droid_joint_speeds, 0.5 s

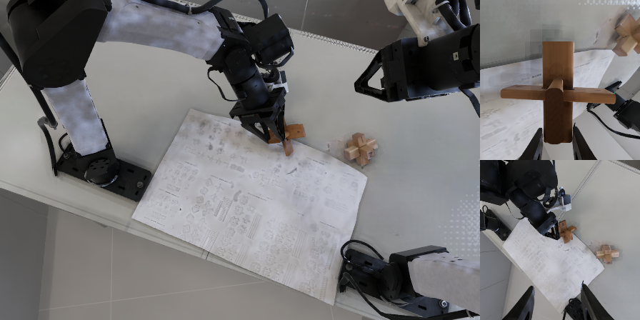R joints 33 76 98 -87 -19 1, 186 -122 316, 16 50 -85, 62 -72 -30, 45. L joints -43 100 61 -36 38 -51, 179 -3 75, -27 -59 -76, 14 -81 57, 27. Camera -136 -52 715, 35 14 -93, 37 -93 0

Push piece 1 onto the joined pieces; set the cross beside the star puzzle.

[0.00, 0.00, 0.00, 0.00, 0.00, 0.00, 0.50, 0.03, 0.09, 0.06, 0.01, 0.01, 0.02, 1.00]
